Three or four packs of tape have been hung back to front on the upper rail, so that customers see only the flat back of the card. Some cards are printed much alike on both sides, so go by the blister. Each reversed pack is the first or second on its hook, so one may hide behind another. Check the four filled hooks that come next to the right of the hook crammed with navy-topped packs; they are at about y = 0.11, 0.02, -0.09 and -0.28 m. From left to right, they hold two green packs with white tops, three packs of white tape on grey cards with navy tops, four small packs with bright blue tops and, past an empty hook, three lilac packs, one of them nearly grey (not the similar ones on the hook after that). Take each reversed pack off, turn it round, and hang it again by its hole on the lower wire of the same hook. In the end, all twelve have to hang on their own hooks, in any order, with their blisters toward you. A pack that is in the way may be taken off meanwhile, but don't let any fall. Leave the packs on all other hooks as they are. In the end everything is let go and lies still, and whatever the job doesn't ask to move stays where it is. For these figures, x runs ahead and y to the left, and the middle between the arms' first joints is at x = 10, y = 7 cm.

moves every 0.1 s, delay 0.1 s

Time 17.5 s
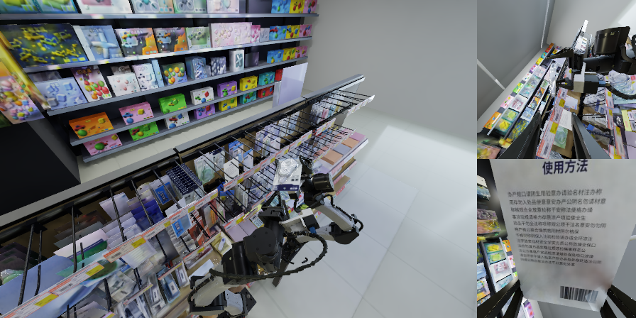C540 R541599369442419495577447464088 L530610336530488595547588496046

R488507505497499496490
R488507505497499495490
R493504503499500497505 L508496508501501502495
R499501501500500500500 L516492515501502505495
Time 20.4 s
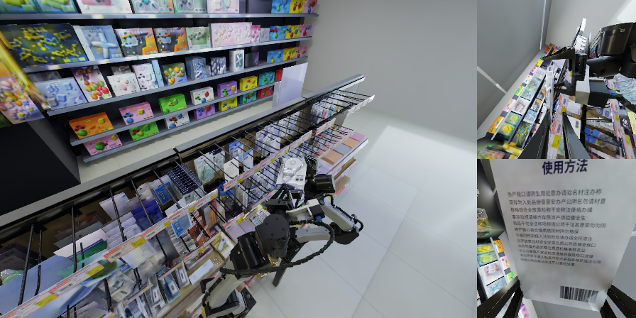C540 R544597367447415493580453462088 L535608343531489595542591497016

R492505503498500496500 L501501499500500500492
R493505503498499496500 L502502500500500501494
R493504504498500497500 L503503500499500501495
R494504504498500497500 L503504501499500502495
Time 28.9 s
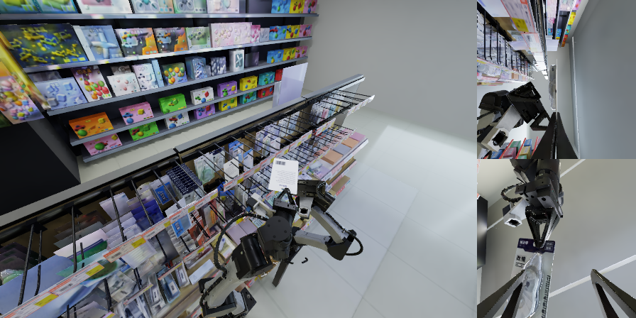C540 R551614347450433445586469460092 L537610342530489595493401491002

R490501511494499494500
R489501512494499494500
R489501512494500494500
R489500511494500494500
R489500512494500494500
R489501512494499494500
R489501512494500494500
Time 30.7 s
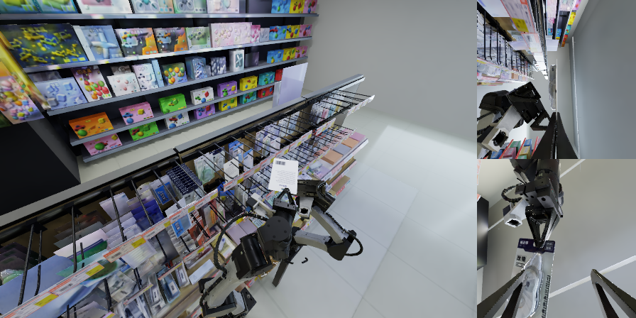C540 R551614347449433446586467460092 L537609342530489595493401490002

R491501510495500496500
R491501510495499496500
R491501510495500496500
R491501510495500496500
R491501510495500496500
R492501509495499496500
R492501509495499496500
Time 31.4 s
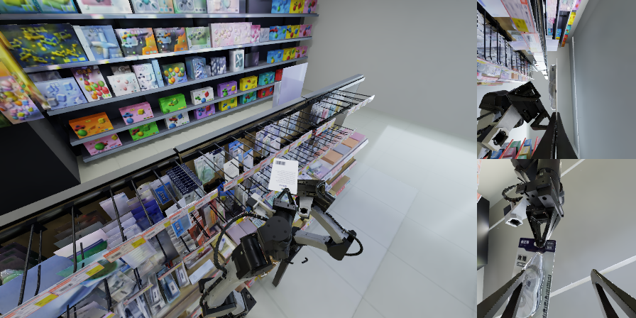C540 R551614347449433446585467460092 L537609342530489595493401491002

R492501509495499496500
R492501509495499496500
R492501509495499496500
R489503513493499495500
R487505516491499494500
R485507518490499493500
R485508518489498493500
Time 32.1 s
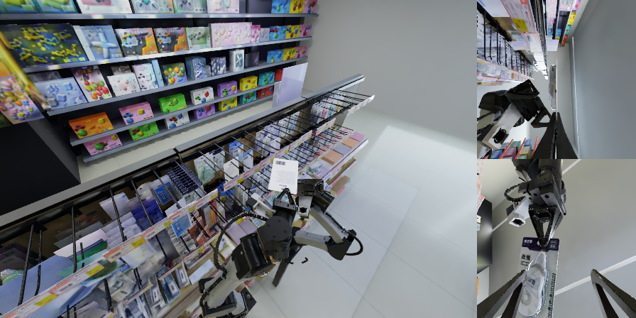C540 R548614350446433449584461463092 L537609342530489595493401491002

R487508517489498494500
R489508516490499495500
R490507516490499496500
R491506516490499497500
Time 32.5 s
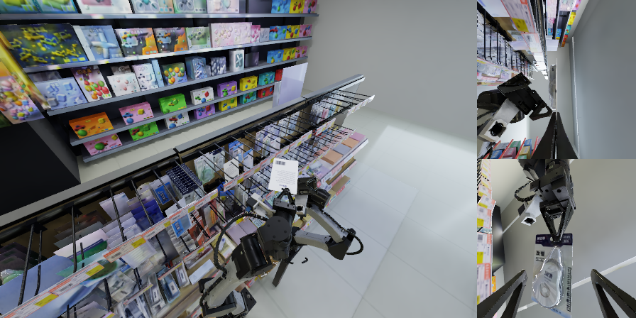C540 R544617354442433453582452468092 L537609342530489595493401491002

R495503512491500498500
R498501509493500500500
R500499506495500501500
R501499505496500501500
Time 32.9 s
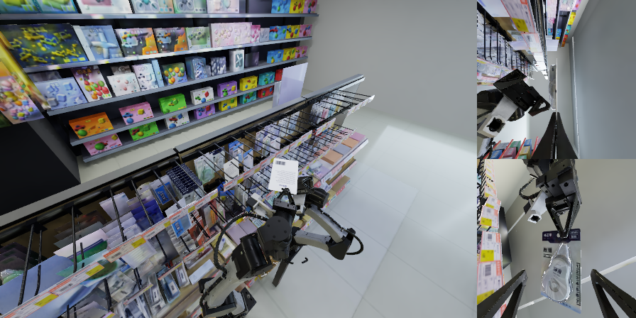C540 R543618355441433455581449470092 L537609342530489595493401491002

R500500505496500501500
R500500505496500501500
R500500505496500501500
R500499505496500501500
R501499505496500501500
R501499504497500501500
R501500503
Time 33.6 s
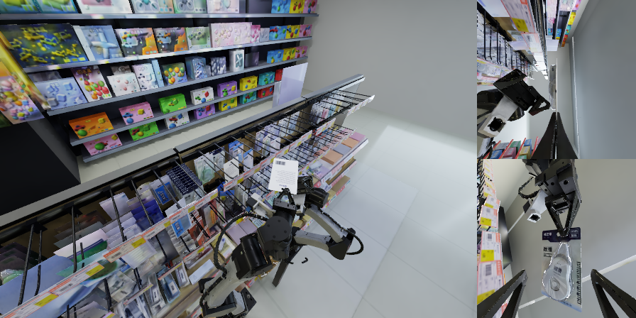C540 R543618356441432456581449471092 L537609342530489595493401491002

R501500503
R501500503
R501499503
R501499502
R501499502
R501499503
R501499503
R501499502
R501499503
R501495503
R502491503
R499487503
R496483503
R492483505
R489484508
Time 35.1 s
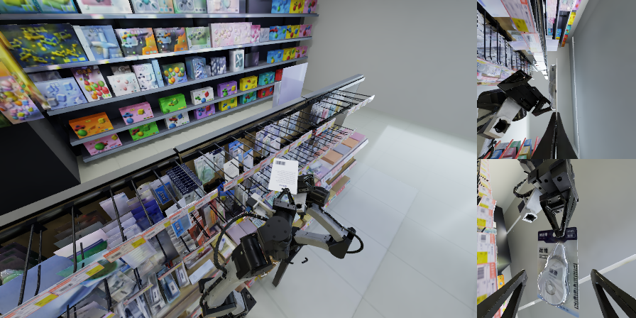C540 R543614355443432454582449473092 L537609342530489595493401491002

R487484510498503500500
R487484510498503500500
R488484508498503500500
R489485507499503501500
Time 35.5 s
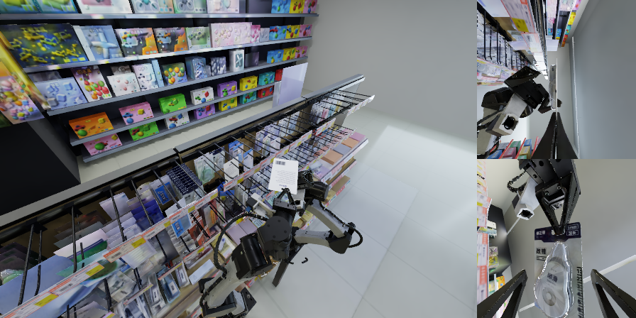C540 R540609356442432455581448473092 L537609342530489595493401491002

R489488506499503501500
R488491506499503501500
R491494506499503501500
R495495505499503501500
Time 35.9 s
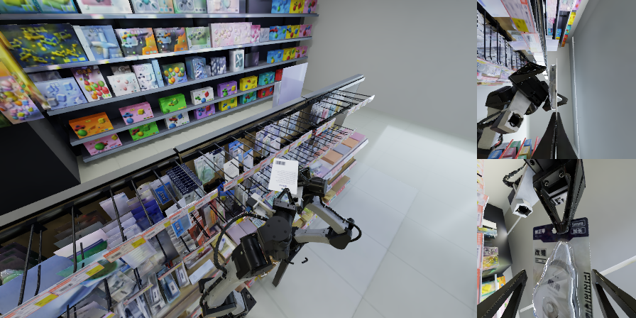C540 R537608356441432456581447474092 L537609342530489595493401491002

R498496505499503502500
R501495503500502503500
R502495502500502503500
R502495501500502503500
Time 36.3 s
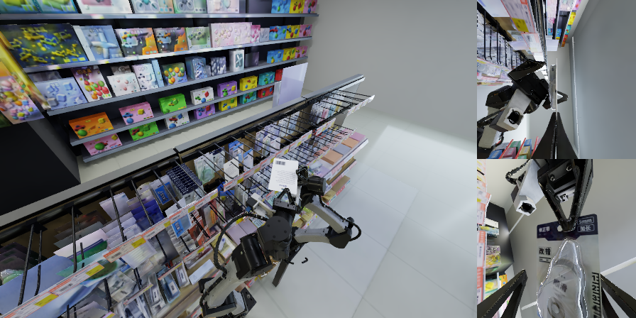C540 R536608357441432456580447473092 L537609342530489595493401491002

R502495501500502503500
R502495501500501503500
R502495501
R503495501
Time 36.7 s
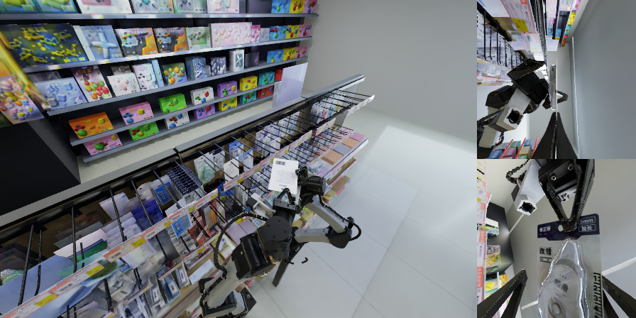C540 R536607357441432457580447473092 L537609342530489595493401491002

R503495501500501503500
R503495501500501503500
R503495501500501503500
R503494500500501502500
R503494499500500501500
R502494499
R501496500
R500498501
R499498501
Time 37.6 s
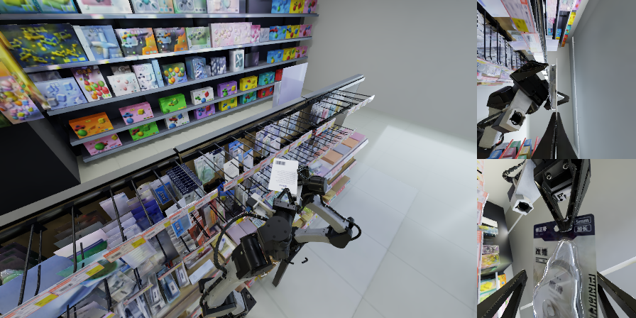C540 R537607357441432457581448473092 L537609342530489595493401491002

R499498501
R499498501
R500498501
R500498501
hold
hold
R501498500
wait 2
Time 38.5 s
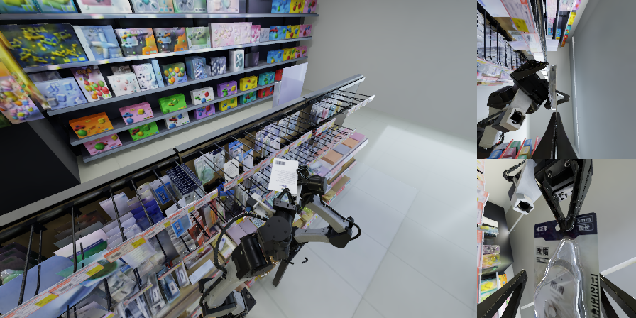C540 R536606357441432457580447473092 L537609342530489595493401491002

hold
R501499500 L500500500498501493490
R500500500 L500500500495502486499
L500500500493503477499
L500500500491504472500
L501501500490504471500
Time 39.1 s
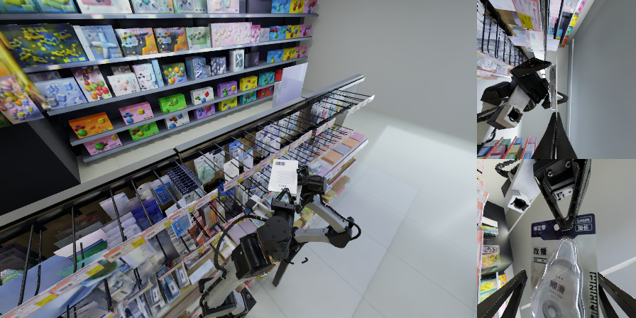C540 R536606357441432457580447473092 L536609342530489595476403496002

L502501500491504472500
R500500500500500500460 L501501500493503480500
R501500499500500500460 L501501501496502487500
R502500499501500501460 L501502501497501492500
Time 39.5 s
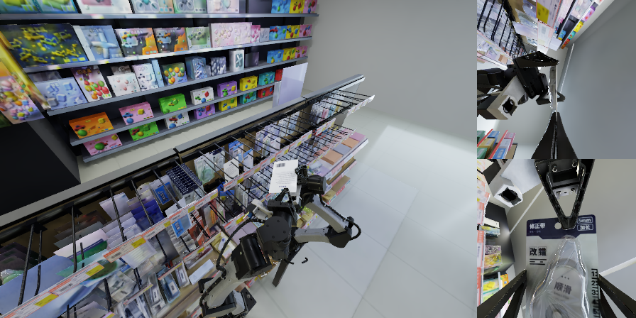C540 R535607357440433457580445474088 L536609342530489595459409502002

R503499499501501501460 L503501500498501493500
R503499499501501502460 L503501500498502494500
R504499498 L503501500498502494500
R504498498502501502490 L503500500498502494500
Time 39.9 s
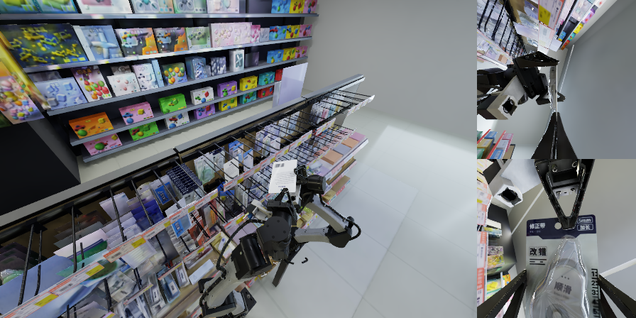C540 R535607357439433457579444475088 L536609342529489595458409502001

R504498499502501502490 L503500500498502494500
R504498499502501502490 L503500500498502494500
R504498498502501503490 L503500500498502494500
R505498498502501503490 L504500500498502495500
R505498498502501503490 L504500500499502495500
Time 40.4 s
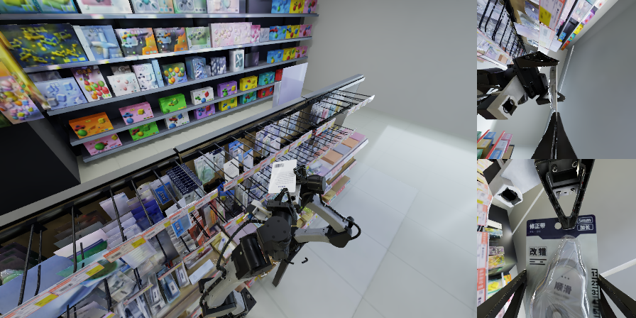C540 R535607358439433457579444475088 L536609342529489595457410503001

R505498498502501503490 L504500500499502495500
R505498497502501503490 L504500499499502495500
R505498497502502503490 L504500500499502495500
R505498498502501503490 L504500500499502495500
R505498498502502503490 L504500500499502495500
R505498498502502503490 L504500500499502495500
R505498498502501503490 L504500500499502495500
R505498498502502503490 L504500500499502496500
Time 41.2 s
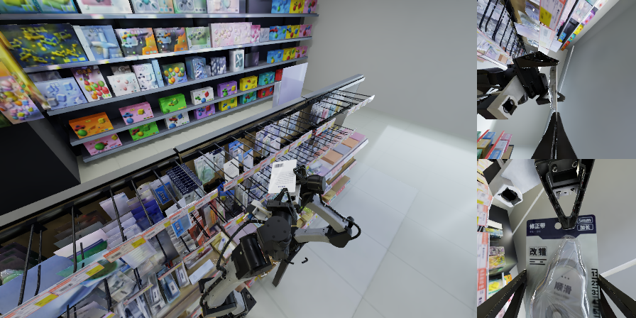C540 R535607358439433457579443476088 L536609343529489595457410503001

R506497498502502504490 L504500500499502496500
R506497497502502504490 L504500499499502497500
R506497498502502504490 L504500499500502497500
R506497498502502504514 L504500499500502497500
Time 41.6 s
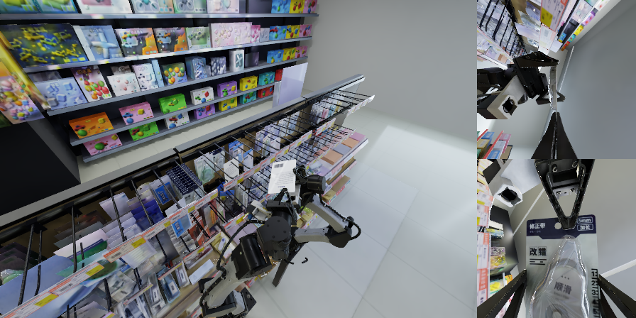C540 R534607358438434457578443476088 L536610343528489595456410503001

R506497498503502504506 L505499499500503497500
R507496498502502505506 L505499500500503498500
R505497498502502503500 L503499500
R503499499 L501500501501499504500
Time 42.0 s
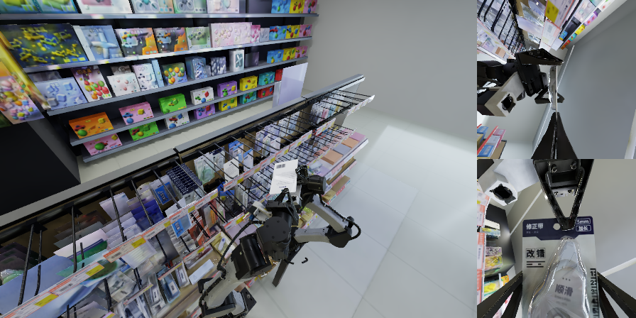C540 R536607357441432456580446474092 L537609342531488594449414506001

L501501501501499505500
R500498500 L500501501500499502500
R499496500 L499500501499499498500
R499496500
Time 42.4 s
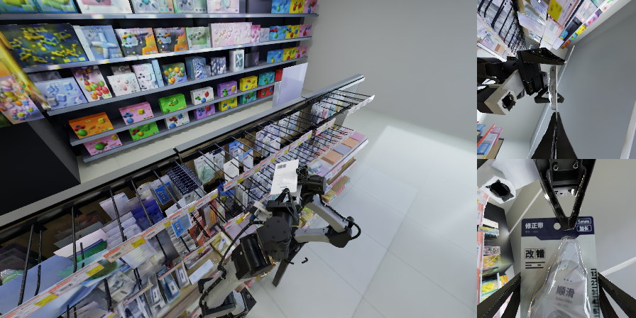C540 R536606357441432456580447473092 L537609342531488594446416508001

R499497501
R499499500500500500460 L499501501501498504500
R499499500500500500460 L499501501501498505500
R499499500500500500460 L499501501501498506500
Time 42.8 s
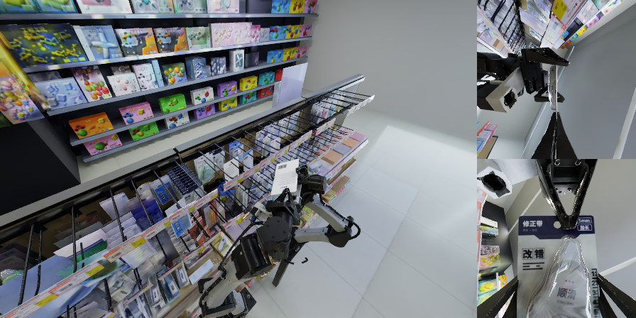C540 R536606357441432456581447473089 L537609342532488594443418509001

R500499500500500500460 L498501501501498506500
R500499500500500500460 L498501501501498506500
L499501501501498506500
L499501501501498506500
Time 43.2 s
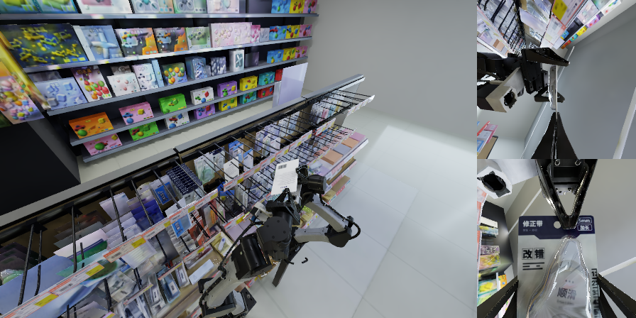C540 R536606357441432456581447473089 L537609342532488594443418509001

L498501501501498506500
L498501501501498506500
L499502501501498506500
L499502501501498506500
L499502501501498506500
L498502501501498506500
L498502501501498506500
L499502501501498506500
L499502501501498506500
L499502501501498506500
L499502501501498506500
L499502501501498506540
L499502501501498506540
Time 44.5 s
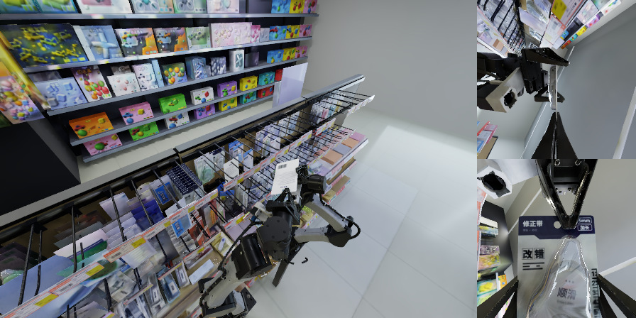C540 R536605357441432456581447473089 L537609342531488594443418508014

L499502501501498505531
R499502501 L499502501500498503506
R499502501
R499502501
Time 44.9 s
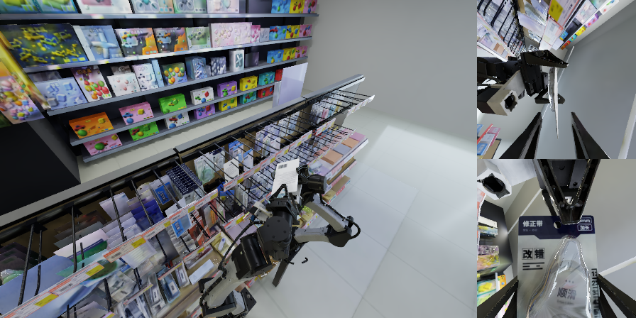C540 R536605357441432456581448473089 L537609342530488595446416507045

R499502501
R499502501
R499502502 L497502491
R500501503 L494502483
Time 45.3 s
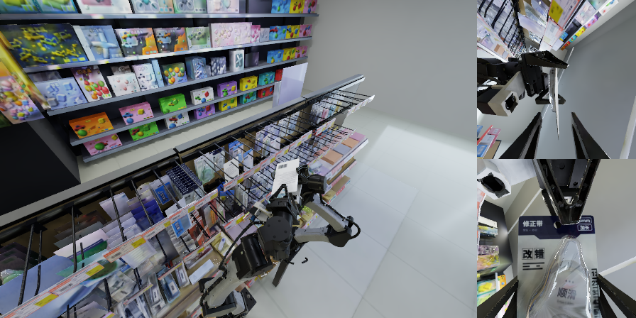C540 R536605357441432456581448473089 L537610342530489595447416507045

R501501506 L490503475
R501501509 L482501473501497499500
R502509515492497499490 L481498483501496498500
R504518517484494500490 L482496495500494497500
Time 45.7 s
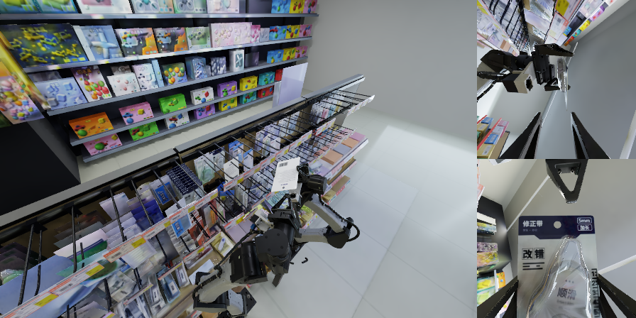C540 R536606361441430460581447473089 L536611332535489593449415509045

R507527522475492501490 L486495503500493496500
R513527526470493503490 L494498502500496498500
R517524528467493505490 L498499502
R517523532466494506490
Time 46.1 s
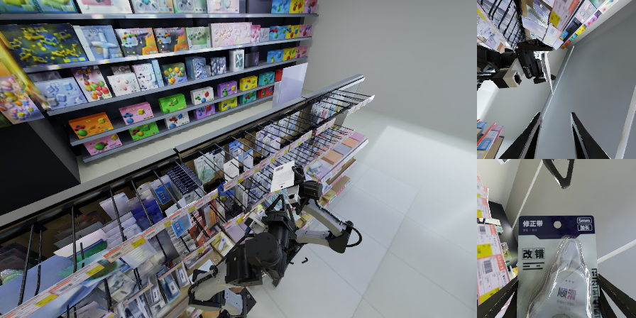C540 R537615367442423474581442491089 L533610332531488594447416507045

R515525535464494506490
R513526537463494506490
R512528537463493505490
R510530538462493505490
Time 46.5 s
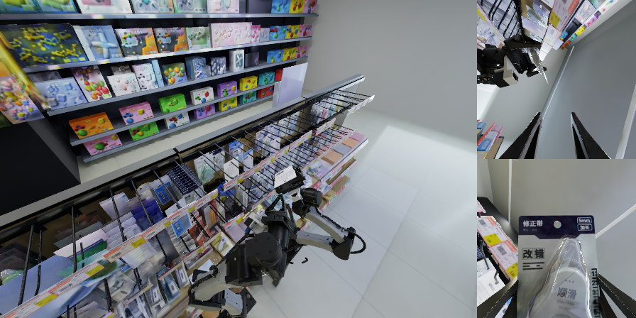C540 R541623376447415499584447514089 L533610332531488594447416507045

R509532539462493504490
R508534539462492504490
R507536539462493504490
R506537539462492503490
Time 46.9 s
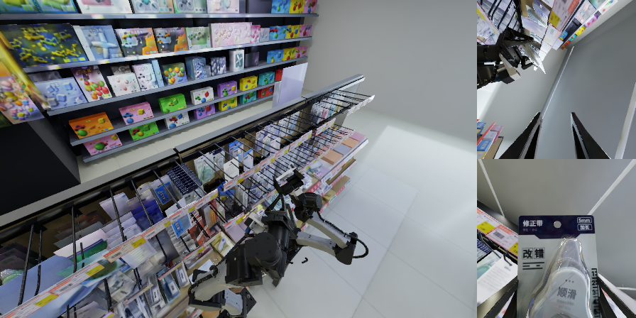C540 R545632388449419530584461538089 L533610332531488594446416507045

R506538538462492503490
R506539538462492504490
R505542537462491504490
R503544537462490504490
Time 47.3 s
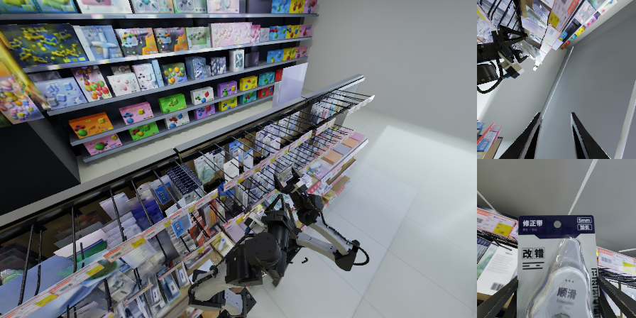C540 R548640397450430551583478551089 L532610333530488595446416507045

R502541532465490503490
R500536525468489504490
R488520518479488504490
R478505514490488504490
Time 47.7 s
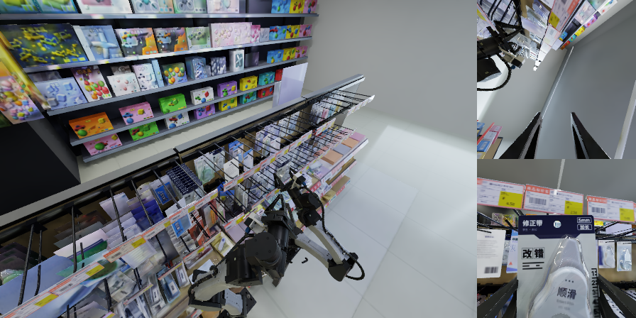C540 R550652410453450573584499554089 L532610333530488595446416507045

R474497511497490503490
R478494510500493502490
R491487500504496504490
R501480492507497505490
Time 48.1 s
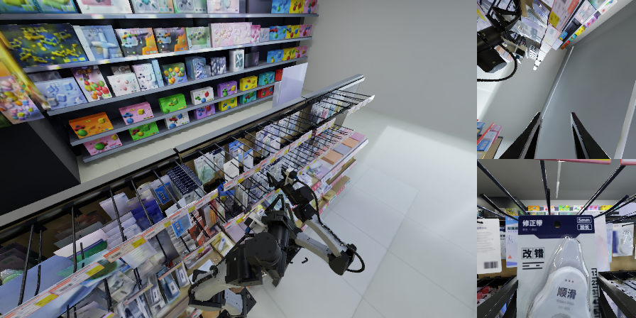C540 R541657416446459574580502560089 L533610332531488594446416507045

R504478488508497506490
R503480488507497505490
R502481488507497505490
R503482489506497505490
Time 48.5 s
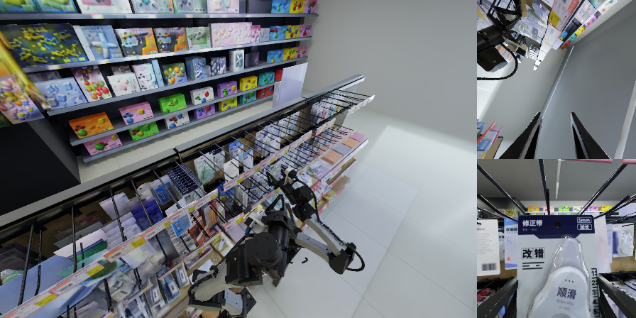C540 R542656416447457573580502559089 L533610332531488594446416507045

R503483489506497504490
R503483489506497504490
R502483489506497504490
R502484489506497504490
R502484489506497504490
R502484489506497504490
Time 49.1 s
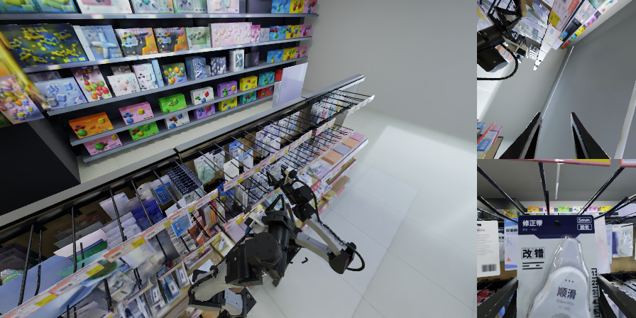C540 R542655416447457573580502559089 L533610332531488594446416507045

R502484489506497504490
R502484489506497504490
R502484489506497504490
R502484489507496504490
R502484489507496504490
R502484489506496504490
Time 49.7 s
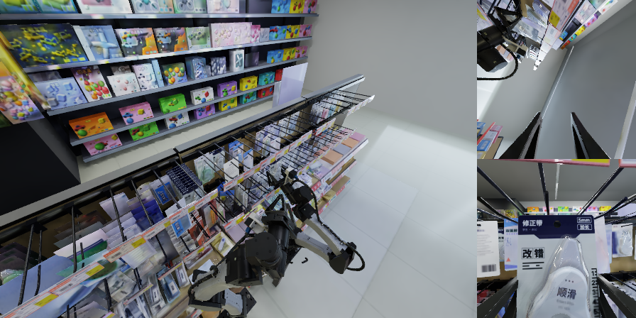C540 R542655416448456573581503559089 L533610332531488594446416507045

R501485489506496503490
R501485489506496503490
R501485489506496503490
R501485489506496503490
R501485489506496503490
R501485489506497503490
R502486490505497503490
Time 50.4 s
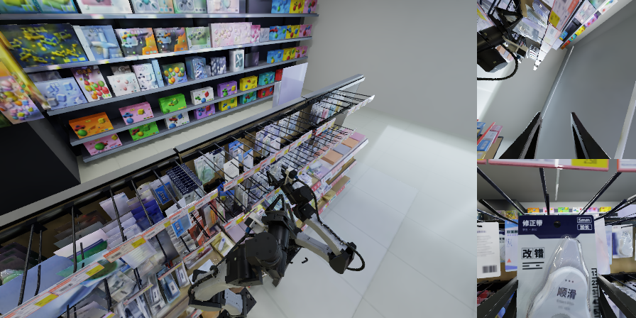C540 R542654415447455572580502560089 L533610332531488594446416507045

R502489492504498503490
R501492493503498502490
R500493494503498502490
R501494494503498502490
